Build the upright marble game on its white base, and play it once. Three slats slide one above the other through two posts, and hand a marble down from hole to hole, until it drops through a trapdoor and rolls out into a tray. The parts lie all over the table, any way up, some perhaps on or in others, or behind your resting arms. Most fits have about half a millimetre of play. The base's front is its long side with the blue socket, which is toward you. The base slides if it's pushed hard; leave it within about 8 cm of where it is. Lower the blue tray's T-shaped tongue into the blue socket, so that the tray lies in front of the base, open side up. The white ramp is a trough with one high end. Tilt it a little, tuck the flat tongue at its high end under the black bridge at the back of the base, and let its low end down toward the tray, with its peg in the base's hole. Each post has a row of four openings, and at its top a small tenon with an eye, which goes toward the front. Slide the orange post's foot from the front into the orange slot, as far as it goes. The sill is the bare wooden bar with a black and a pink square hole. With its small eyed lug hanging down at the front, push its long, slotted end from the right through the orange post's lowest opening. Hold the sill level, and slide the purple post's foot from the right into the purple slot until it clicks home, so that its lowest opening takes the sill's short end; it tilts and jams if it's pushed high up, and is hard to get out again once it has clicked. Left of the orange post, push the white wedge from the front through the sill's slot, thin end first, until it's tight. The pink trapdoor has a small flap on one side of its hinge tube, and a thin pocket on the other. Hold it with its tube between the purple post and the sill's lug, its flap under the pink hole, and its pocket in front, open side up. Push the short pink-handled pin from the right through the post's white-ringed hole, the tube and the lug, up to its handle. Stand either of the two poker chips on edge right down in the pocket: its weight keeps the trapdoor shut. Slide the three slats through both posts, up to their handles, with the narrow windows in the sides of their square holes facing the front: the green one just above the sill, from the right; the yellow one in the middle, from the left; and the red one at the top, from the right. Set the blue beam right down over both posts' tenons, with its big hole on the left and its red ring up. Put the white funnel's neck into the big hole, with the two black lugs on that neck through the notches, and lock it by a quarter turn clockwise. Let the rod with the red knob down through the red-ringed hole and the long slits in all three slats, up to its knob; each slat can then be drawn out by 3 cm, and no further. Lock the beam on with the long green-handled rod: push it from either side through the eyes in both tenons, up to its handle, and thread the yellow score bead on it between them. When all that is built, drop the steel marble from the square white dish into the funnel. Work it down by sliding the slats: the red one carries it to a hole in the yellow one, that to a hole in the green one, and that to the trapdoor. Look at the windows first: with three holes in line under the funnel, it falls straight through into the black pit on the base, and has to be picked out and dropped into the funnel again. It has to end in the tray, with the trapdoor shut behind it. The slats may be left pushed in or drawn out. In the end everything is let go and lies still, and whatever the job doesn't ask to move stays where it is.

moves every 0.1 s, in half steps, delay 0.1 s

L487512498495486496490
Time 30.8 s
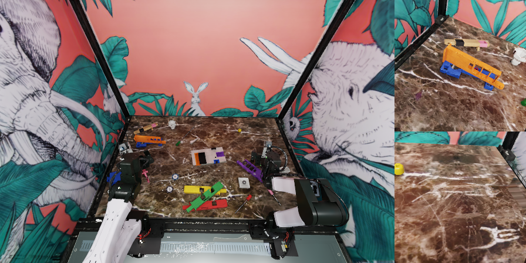C550 R598694378523538590597486481097 L429665352472543586590480539098

L474522495489472490490
L461532493486460485495
L454530490486452485500
L452522489488448484500
L449516488491446484500
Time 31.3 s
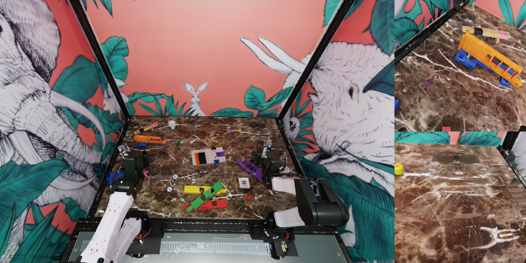C550 R598694378523538590597486481097 L425672352463554576581479554089

L448518486491446484500
L448520482489446485500
L445522481489444485500
L447520480489444485500
L448520482487444487500
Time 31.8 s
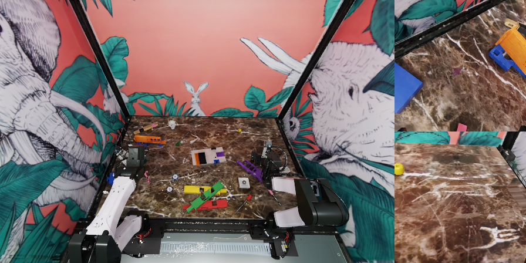C550 R598694378523538590597486481097 L418679351450566556559479578089

L448522479487446487500
L450524478486446488500
L451524476486446488500
L454524476484446489500
L455526475484446489500
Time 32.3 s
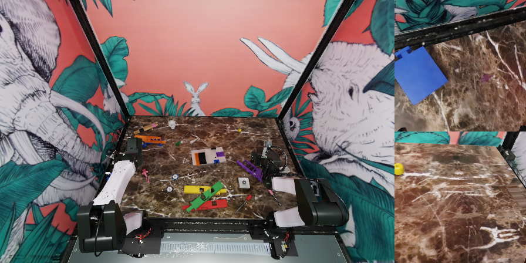C550 R598694378523538590597486481097 L409685350444576533530482594089

L454526474482448490500
L456528472482448490500
L460526472482452490500
L468522473482458490500
L475518473485464490500
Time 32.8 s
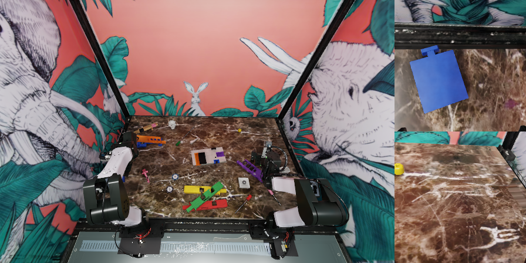C550 R598694378523538590597486481097 L401691349444583509499489599089

L486512476486474492500
L491510477487480494500
L491510477487480494500
L488512479487480494500
L487512478486478492500
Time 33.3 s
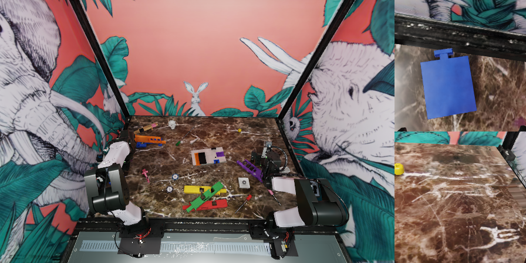C550 R598694378523538590597486481097 L397694348448585497483493598089

L487512478486480492500
L491508477487484494500
L497506479488488495500
L501502478488492495500
L501500481489494497500
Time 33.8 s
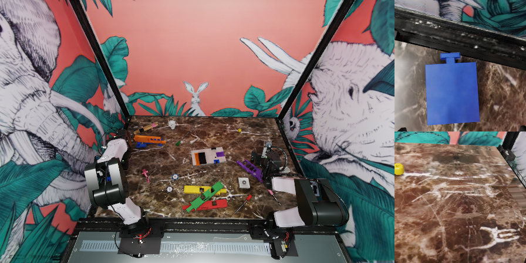C550 R598694378523538590597486481097 L396696348451587491476496597089

L501500481489496497500
L501500481490496499500
L501500481490496499500
L499500482490496499500
L499500482490496499500
L499500482490496499500
L499500482490496499500
L499500482490496499500
L499500482490496499500
L500500484490498499500
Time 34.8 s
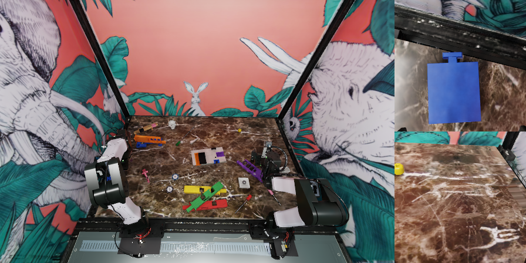C550 R598694378523538590597486481097 L396696347452587490475497597089

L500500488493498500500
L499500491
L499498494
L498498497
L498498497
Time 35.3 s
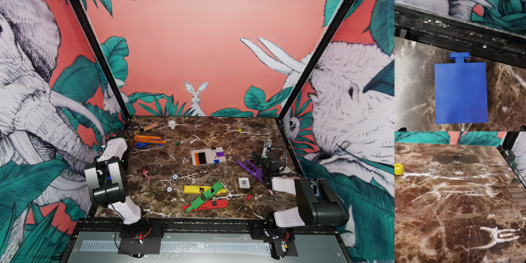C550 R598694378523538590597486481097 L396696346452587487474500596089

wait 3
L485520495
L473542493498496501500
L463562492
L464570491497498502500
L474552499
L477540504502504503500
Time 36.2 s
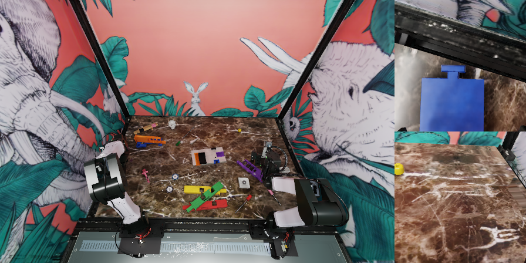C550 R598694378523538590597486481097 L391704343454587482468503595089

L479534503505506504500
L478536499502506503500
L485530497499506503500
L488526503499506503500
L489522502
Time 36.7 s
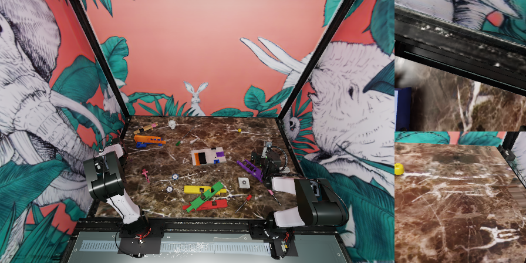C550 R598694378523538590597486481097 L387710343453587484468501595089

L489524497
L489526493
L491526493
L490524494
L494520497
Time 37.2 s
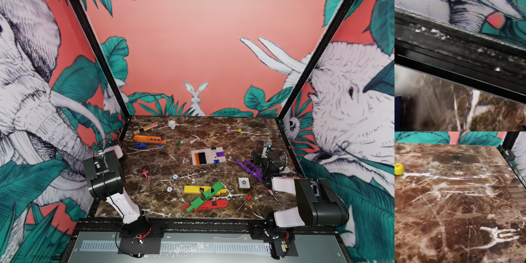C550 R598694378523538590597486481097 L385713343453587484469501595089

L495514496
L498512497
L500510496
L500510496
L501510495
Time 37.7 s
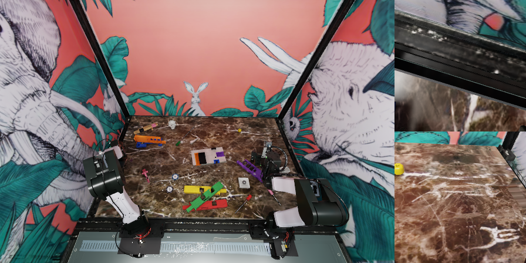C550 R598694378523538590597486481097 L385714343452587485469500595089

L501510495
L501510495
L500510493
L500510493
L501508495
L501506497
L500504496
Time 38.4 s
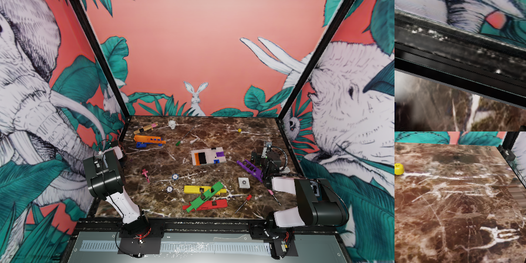C550 R598694378523538590597486481097 L385714343453587485470500595089

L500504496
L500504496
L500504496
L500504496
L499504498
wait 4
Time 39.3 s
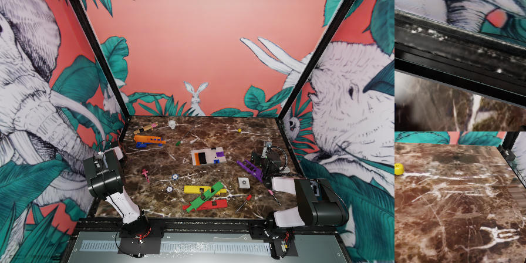C550 R598694378523538590597486481097 L385715343452587485471501596089

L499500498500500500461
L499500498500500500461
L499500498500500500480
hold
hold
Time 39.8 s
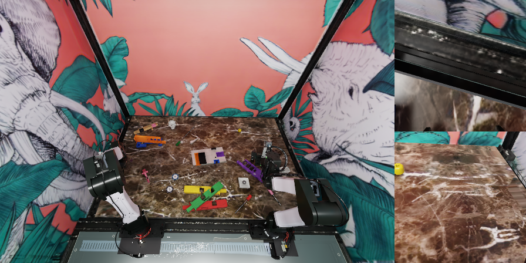C550 R598694378523538590597486481097 L385715342452587485471501596050

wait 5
L516472504
L531444510
L542420492503500494538
L544400476507500489538
L538410445509500481520
L537434432509500472500
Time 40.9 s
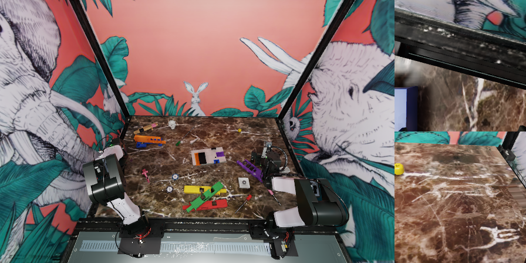C550 R598694378523538590597486481097 L389705341453587486472501596087

L533460430505502469500
L534484447500506472500
L535490461501508474500
L531488470503508477500
L527484468504506479500
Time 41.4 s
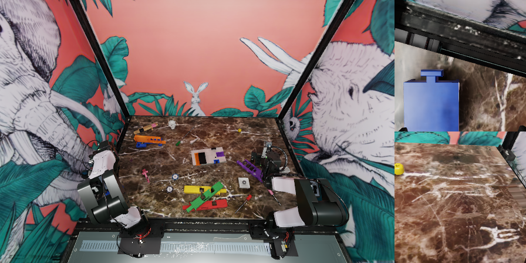C550 R598694378523538590597486481097 L391698330464592488471501596087

L526482473506506483500
L525486479504506484500
L524488481505506485500
L521490485505506485500
L521488485506504487500
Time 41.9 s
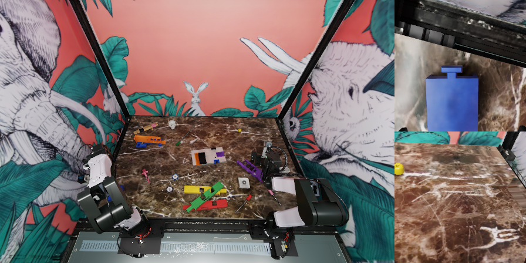C550 R598694378523538590597486481097 L393695324470595490473502596087

L520488486505504488500
L520490491506504490500
L519494496504504491500
L516494500505502492500
L514496501505502492500
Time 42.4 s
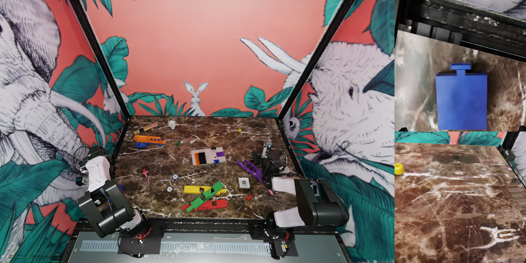C550 R598694378523538590597486481097 L394694322473596490474502596087

L513496502506502494500
L513494502506502494500
L514494504504502495500
L514494504504500495500
L514494504504500495500
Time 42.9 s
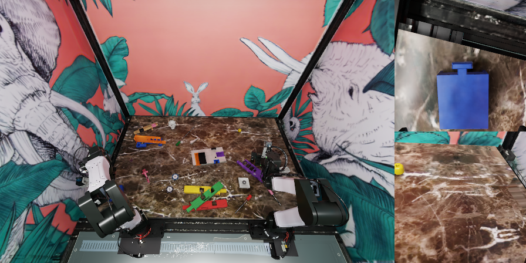C550 R598694378523538590597486481097 L394694322474596490474503597087

L512494505505500497500
L512494505507500496500
L512494505507500496500
L512494505505500497500
L512494505507500496500
L512494505507500496500
L512494505505500497500
L512494505507500496500
L512494505507500496500
L512494505505500497500
L512494505507500496500
L512494505507500496500
L510494506505500497500
L510494506505500497500
L510494506507500496500
L512494505507500496500
L510494506505500497500
L505520504505500497500
L497546502505498497500
L489566502507496496500
L482566508508496498500
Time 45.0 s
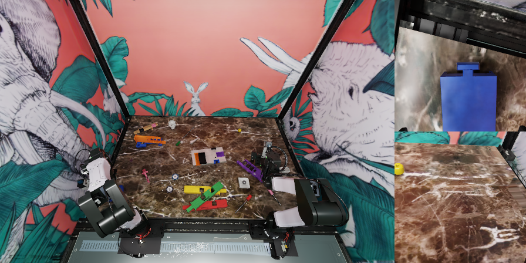C550 R598694378523538590597486481097 L394699320475596488473505596087

L482550517510498501500
L484538524513502502500
L485532523513502502500
L487530517509502499500
L493520516508502498500
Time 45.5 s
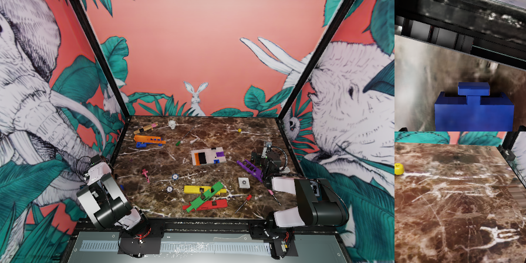C550 R598694378523538590597486481097 L391709319475596488471504596087

L496516516509502499500
L497516515509502499500
L498520513508500498500
L497520511507500496500
L495518512507500496500
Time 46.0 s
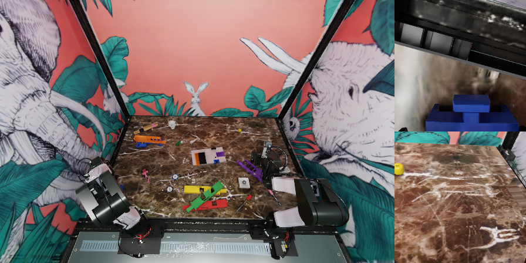C550 R598694378523538590597486481097 L390713319474596489472503596087

L498516513507502496500
L501512513508502498500
L504508514508502498500
L504504511507502496500
L504500514507502496500
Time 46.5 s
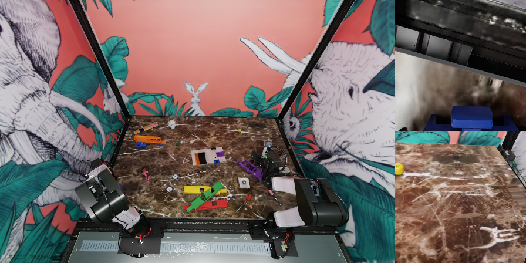C550 R598694378523538590597486481097 L389715319474596489472503596087

L504500511507500496500
L504500511507500496500
L504500511507500496500
L504500511507500496500
L505500513507500496500
L505500513507500496500
L504500511
L502500511
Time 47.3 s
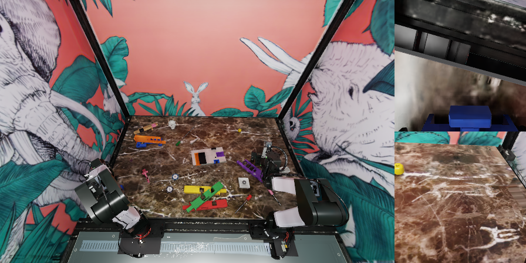C550 R598694378523538590597486481097 L389715319475596490472502596087

L502500511
L501500509
L502500508
L502500508
L502500508
L502500508
L502500508
L502500508
L501498506
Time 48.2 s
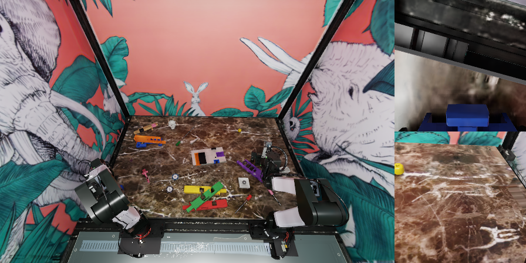C550 R598694378523538590597486481097 L390715320475597491472502596087

L500498504
L499498503
hold
L499498503
L499498503501500502462
L499498503501500502462
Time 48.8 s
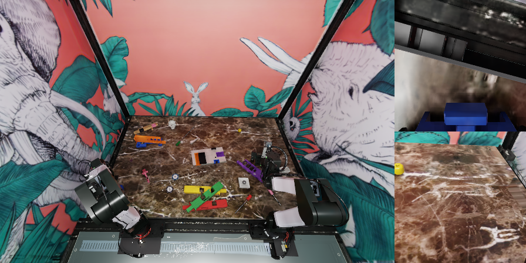C550 R598694378523538590597486481097 L390715320476597492472501596079

L499498503500500500480
L499498503500500500487
L499498503500500500487
L499498503500500500487
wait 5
R487492498496496509493 L498468501
R476484498493492516493 L498438501
R464474498491488524500 L500412500
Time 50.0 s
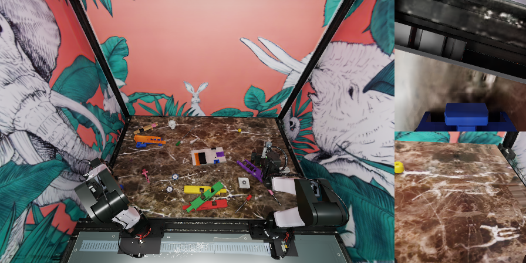C550 R598695377522539589597487481093 L389714321476597491472502596064

R467472503493488523500 L504422495
R457476502488486528500 L534440503506508494490
R449482495483484531500 L564460511511516484490
R449480495483484531500 L570468517515520482490
R444474496484482535500 L573462529521522481490
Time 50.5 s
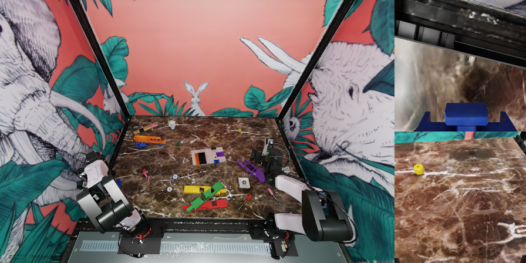C550 R593689377511546588599500487091 L392702323478597497475497597064

R442474492482480536500 L576460534524524481490
R446478490483482533500 L570464536522524482490
R443474490482482536500 L572460536524524481490
R440472489483480538500 L574458540526526480490
R444472491484482535500 L568460537525524483490
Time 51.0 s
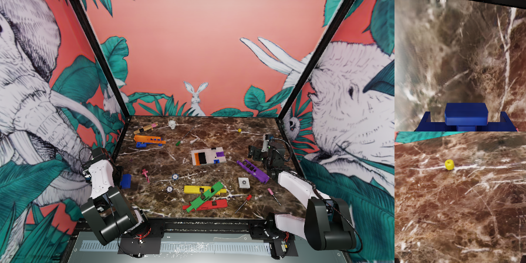C550 R585685377494554584598518495091 L405696330489599512487487598064

R441466491484480535500 L571458537527524482490
R440462489483480538500 L574456540528526481490
R443464490485482534500 L568460537525524483490
R442464488484482535500 L572456539527524482490
R438468485482480536500 L575454542528524481490
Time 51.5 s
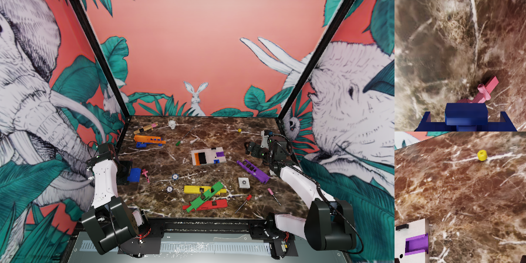C550 R576679376476557578593537502091 L418689336503597525500475597064

R442468488484480535500 L569458538527522482490
R440468489484480535500 L571454542530522480490
R439468487480478537500 L574452543532522479490
R442468488484480535500 L568452541530520480490
R439462487484480535500 L570446547533522481490
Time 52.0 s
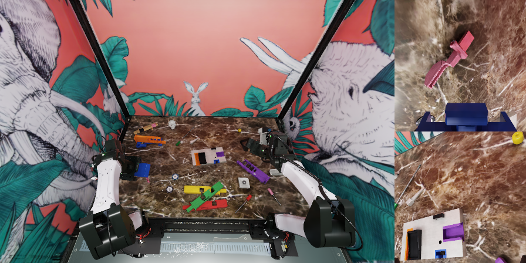C550 R568674375458557570583555505091 L431684342518592535510463592064

R438462485483478538500 L573442552534522480490
R442464488484480535500 L567446551536520481490
R442462488484480535500 L570444552537522480490
R438460485483478538500 L571440553538522478490
R444460487485480534500 L568442548536522479490
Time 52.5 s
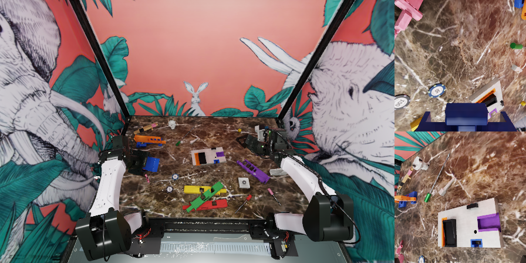C550 R559669374441553561570571507091 L443678349533584543518450585064

R444456487485480537500 L570438552538522478490
R441454486483478538500 L575436556538522478490
R444454487485480534500 L570438552536522479490
R442452488486478536500 L572436555538522478490
R442448488487478538500 L573434557540524477490
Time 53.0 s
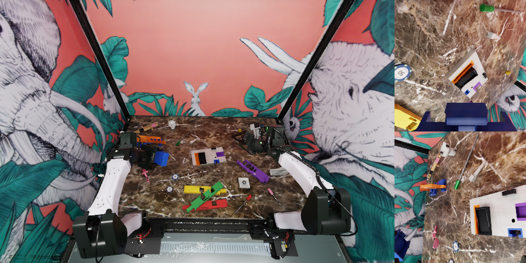C550 R551664373426545550554584504091 L456672355548573548522437574064

R447448492491480536500 L570436552538522478490
R445444493491480536500 L574432554537524476490
R442440492490478538500 L576430555539526475490
R448442494492480535500 L572432551538524478490
R447442492492478537500 L573426550541526476490
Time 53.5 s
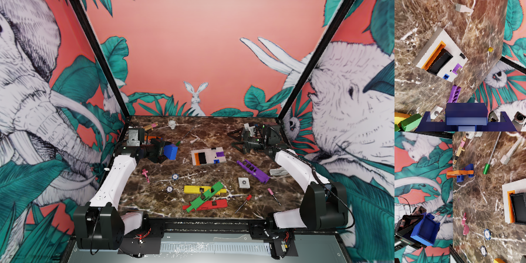C550 R542659372415534540536593499091 L469667362562561550523425563064

R447438492490478538500 L576420550543526475490
R451444492492480535500 L571422546541524476490
R450444490491480536500 L574420547543526475490
R449444488490478538500 L577416548544528472490
R453454488490480534500 L572416544543526475490
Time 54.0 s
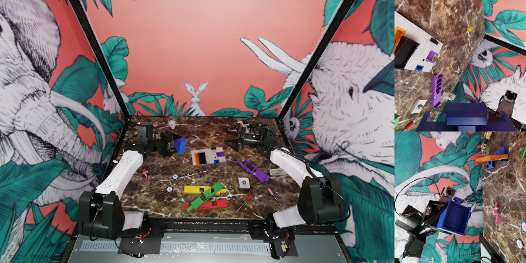C550 R533651372406517530517598495091 L481661370575546548521415549064

R452458486488478535500 L575414542543528475490
R454458485490480534500 L572412539545526474490
R456458484491480533500 L570412536543526475490
R470466485495486524500 L549426524537520480490
R484472489499490514500 L542428517534518482490
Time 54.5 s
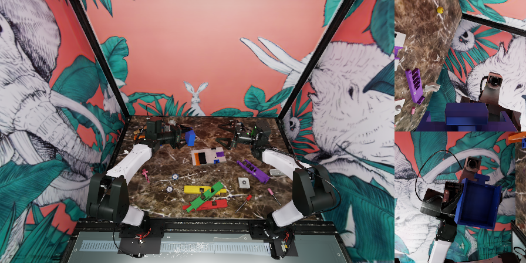C550 R525646371402500520497599487091 L494655378585531543516408535064

R494480490502494508500 L538430513534516482490
R495490491502494503500 L539436514532516483490
R494496494 L535442512529516486490
R494500494 L530444508527514487490
R495500496 L526444505527514487490
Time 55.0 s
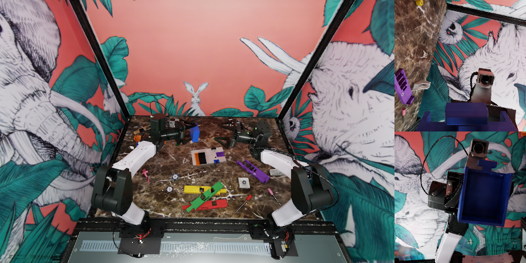C550 R524642370402496518493599487091 L499652381589522540512404527064

R495500496 L525446504525512488490
R495500496 L525448504525512488490
R495500496 L525450504524512490490
R495500496 L519452501524512490490
R495500496 L515454498523510491490
